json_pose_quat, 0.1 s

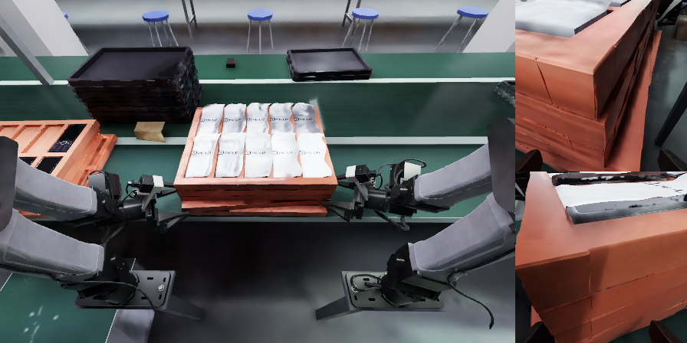R 237 -203 52, 36 90 -26, 93 -36 3, 81. L 210 212 50, 38 -89 -26, -92 -39 0, 89. Camera -84 -8 561, 61 1 -79, 1 -100 -1
{"right": {"position": [0.237, -0.203, 0.052], "rotation": [0.335, -0.648, -0.456, -0.510], "gripper": 0.081}, "left": {"position": [0.210, 0.212, 0.050], "rotation": [0.337, 0.661, -0.438, 0.509], "gripper": 0.089}}

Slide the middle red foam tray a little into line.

{"right": {"position": [0.237, -0.202, 0.053], "rotation": [0.339, -0.644, -0.458, -0.511], "gripper": 0.080}, "left": {"position": [0.217, 0.214, 0.056], "rotation": [0.329, 0.651, -0.448, 0.516], "gripper": 0.090}}
